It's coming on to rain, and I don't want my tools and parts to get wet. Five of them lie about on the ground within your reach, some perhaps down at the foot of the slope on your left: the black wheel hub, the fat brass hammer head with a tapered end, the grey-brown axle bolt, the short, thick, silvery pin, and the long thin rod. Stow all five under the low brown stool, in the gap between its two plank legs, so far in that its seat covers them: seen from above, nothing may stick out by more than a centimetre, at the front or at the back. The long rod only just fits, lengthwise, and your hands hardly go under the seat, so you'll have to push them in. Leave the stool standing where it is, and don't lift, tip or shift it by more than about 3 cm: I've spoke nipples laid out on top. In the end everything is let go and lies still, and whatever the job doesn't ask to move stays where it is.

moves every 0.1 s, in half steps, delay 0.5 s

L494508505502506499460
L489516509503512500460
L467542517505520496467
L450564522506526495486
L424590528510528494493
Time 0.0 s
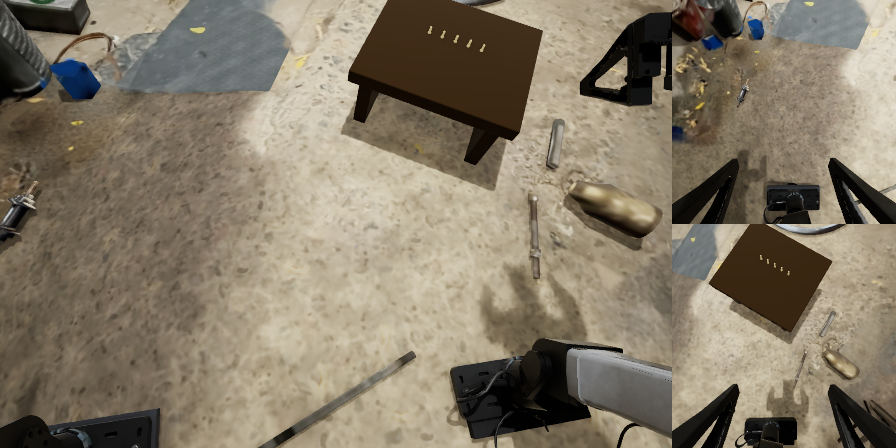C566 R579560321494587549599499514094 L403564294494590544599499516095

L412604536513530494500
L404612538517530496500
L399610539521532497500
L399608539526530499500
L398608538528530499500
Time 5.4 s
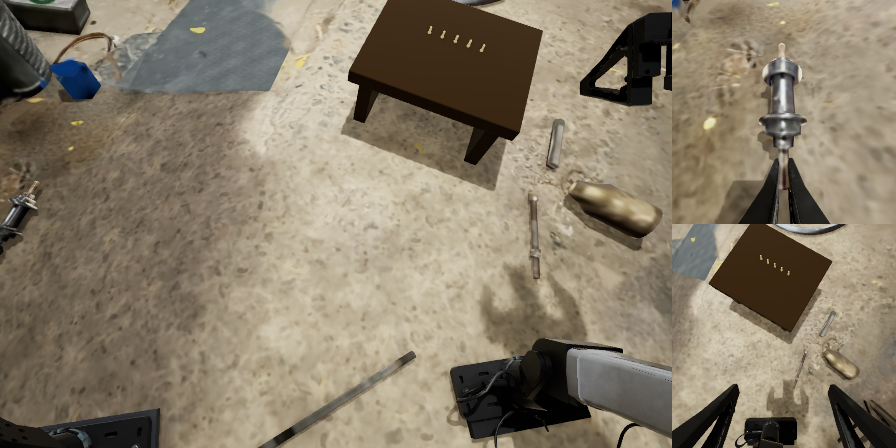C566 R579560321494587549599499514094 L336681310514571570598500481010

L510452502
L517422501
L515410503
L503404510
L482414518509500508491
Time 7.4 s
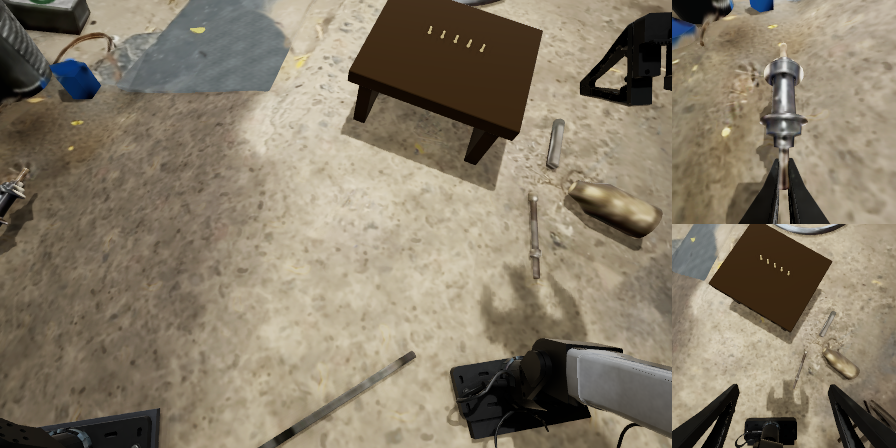C566 R579560321494587549599499514094 L339668311513572568598500481010

L502506499
L502506499
L502506499
L502506499
L514502498497500497491
L526498499
L564484501493500495491
L593464507490500495491
L621434518490502498491
L623416526491502505491
L623416523492500507491
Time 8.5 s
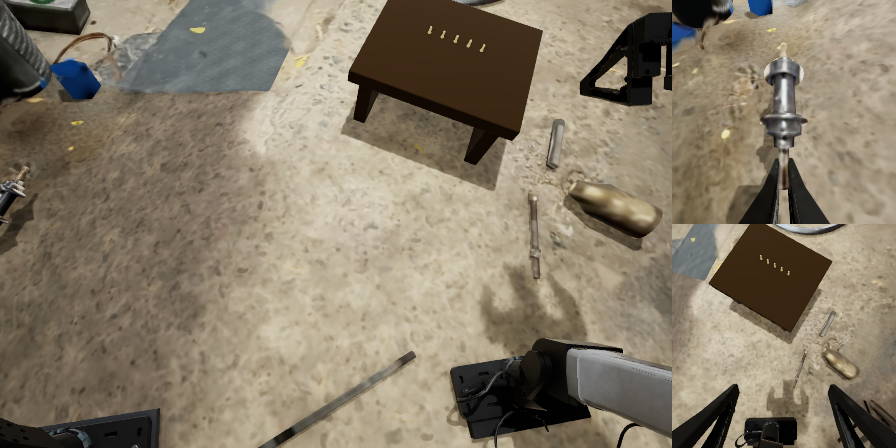C566 R579560321494587549599499514094 L340668311514571569598500480010

L622424519491496505491
L622436513491494505491
L625440511488492505491
L625440511492492507491
L622438513494490508491
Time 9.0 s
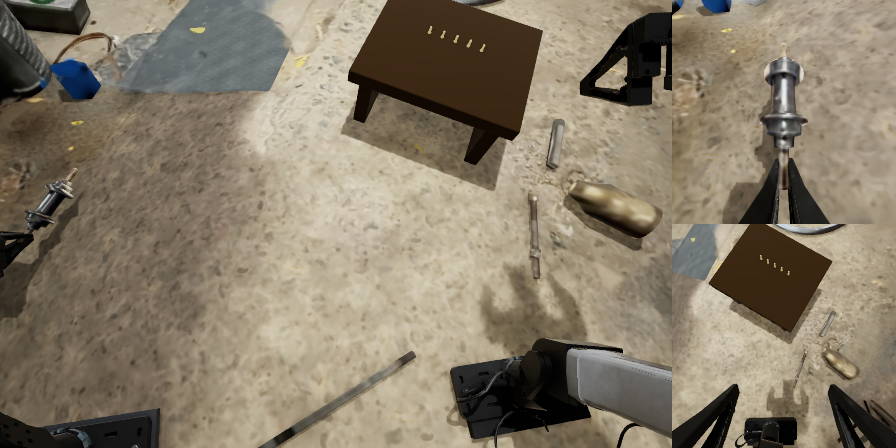C566 R579560321494587549599499514094 L370660312525574563596491473010

L618438515499488508491
L615438517499484508491
L615438517503482510491
L615436520506482510491
L615434523511480509491
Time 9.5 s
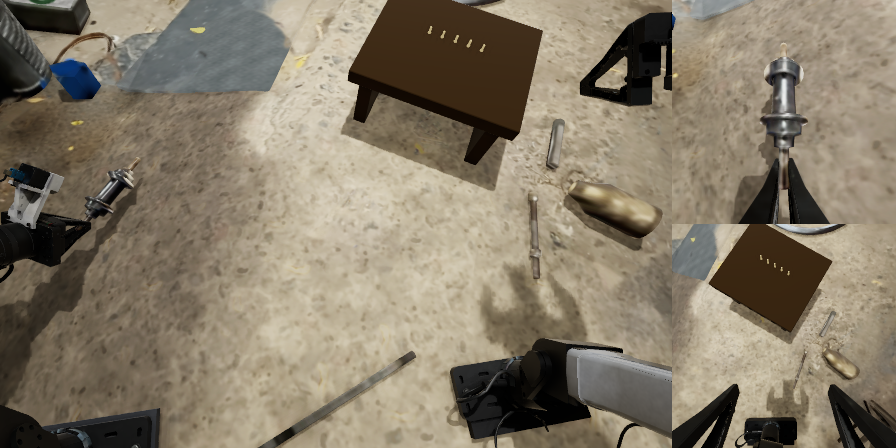C566 R579560321494587549599499514094 L401649313531576557593487467010

L613432524515478508491
L613432524518478506491
L616432524520478504491
L615428530524476503491
L619416543530474504491
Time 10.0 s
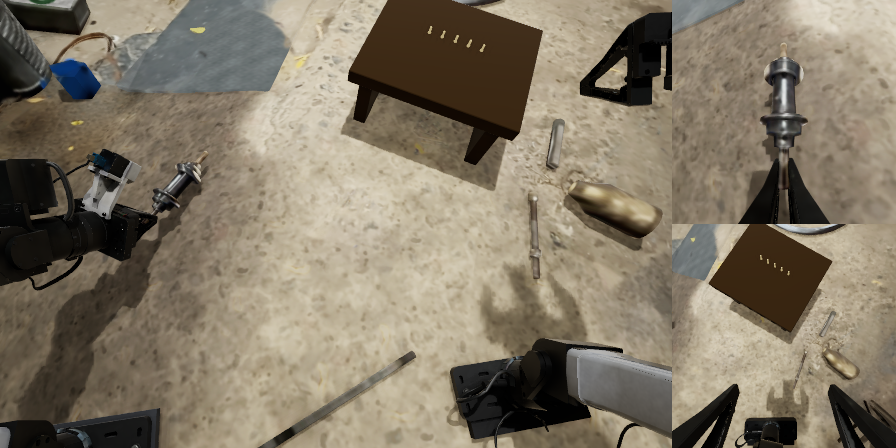C566 R579560321494587549599499514094 L434638312535577554591487460010

L619398553537470503491
L620392557541466502491
L623412548534464503491
L622436538527462503491
L615484530515464508491
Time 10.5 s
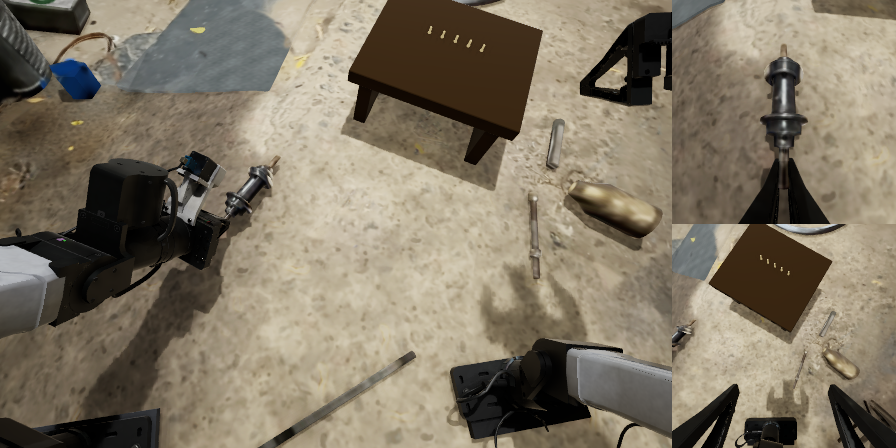C566 R579560321494587549599499514094 L470629307539576553587488452010

L607520526508466512491
L581536542506468513491
L557536557507472515491
L524508571513472510491
L508480580521472506491
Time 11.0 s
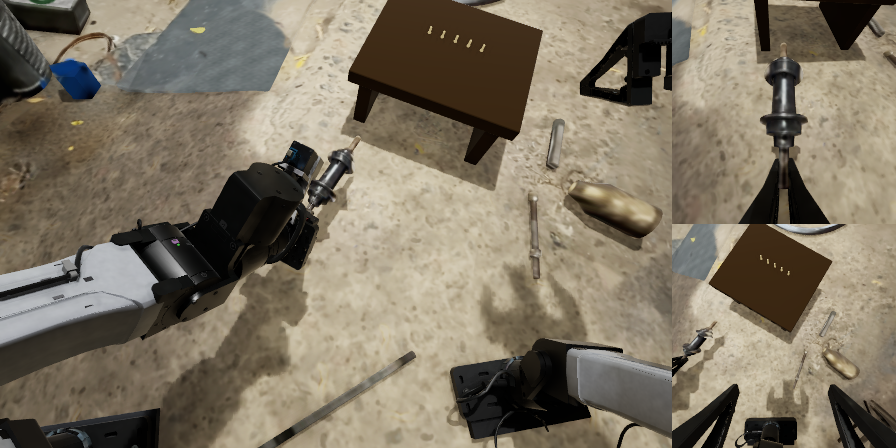C566 R579560321494587549599499514094 L501618307540569560587492450010

L495466568524474503491
L484468558522476505491
L479472549522476505491
L481474548521478503491
L482472550521478503491
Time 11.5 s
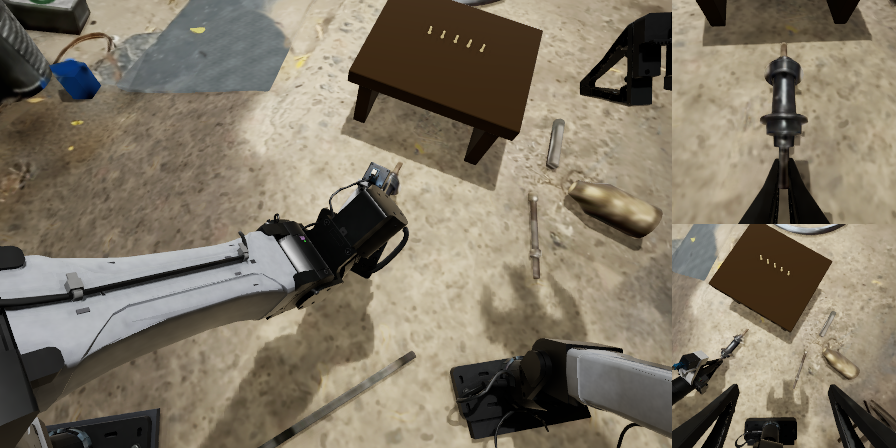C566 R579560321494587549599499514094 L520629307534577554588494452010

L482472550521478503491
L482472547521478503491
L483476538520482504491
L485482529517486504491
L489488520513490502491
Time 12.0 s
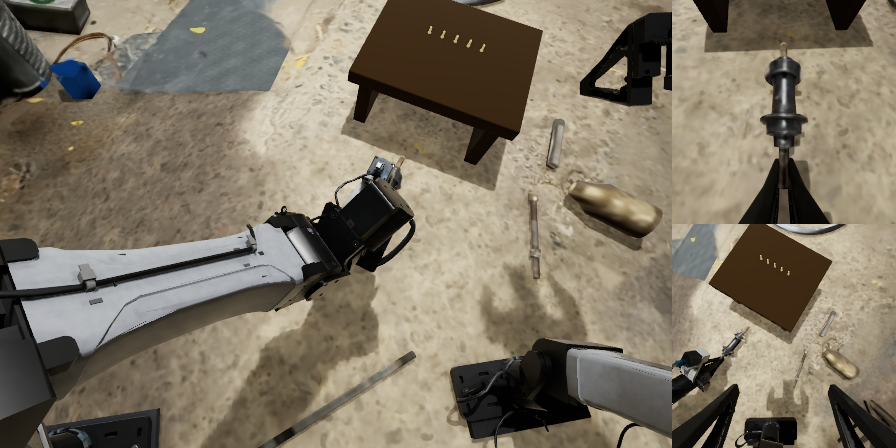C566 R579560321494587549599499514094 L521629309533577555588495453010

L492490515510492502491
L495494510507494502491
L497498505
hold
hold
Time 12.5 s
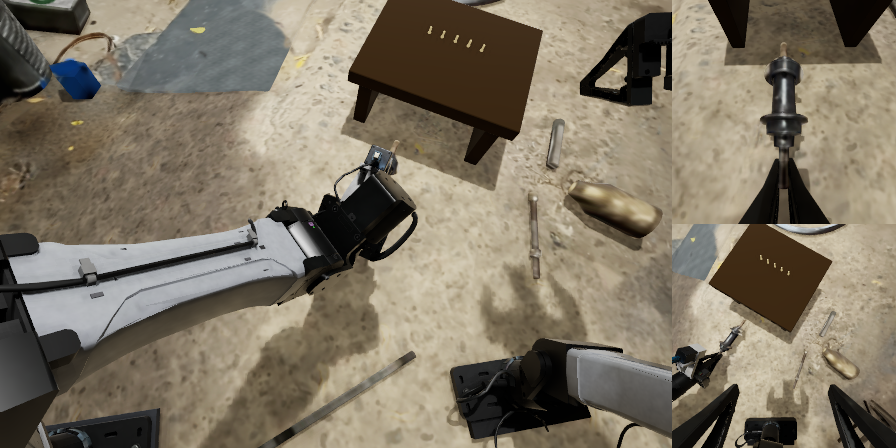C566 R579560321494587549599499514094 L520626313529573561591498459010

L503500497
L503500497
L503500497
L503500497
hold
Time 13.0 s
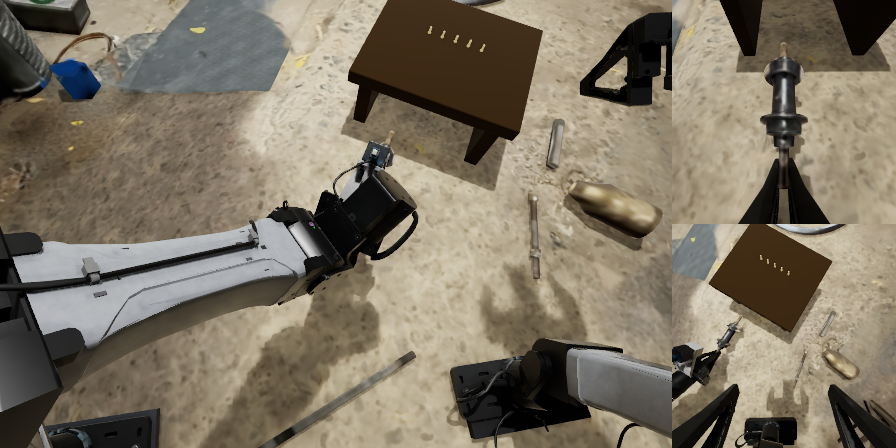C566 R579560321494587549599499514094 L519625315526571565593501462010

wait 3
L505502509498502501491
L511502522
L523502551498504501491
L526506573497504503491
L527508590495504504491
L526512591495504507491
L525514581494506508491
L524516571492508509491
L521524558491508508491
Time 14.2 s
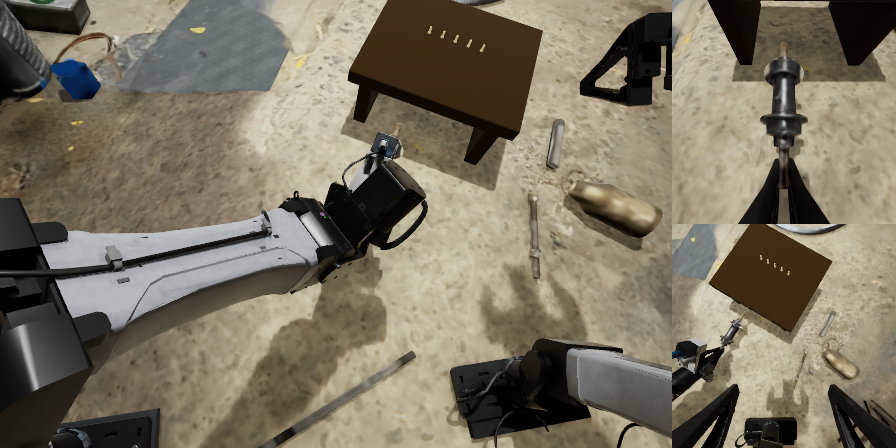C566 R579560321494587549599499514094 L524624322528569567593499463010

L519530552491506508491
L509544535492506507491
L504556523492506507491
L497556508492506507491
L498544504494506505491
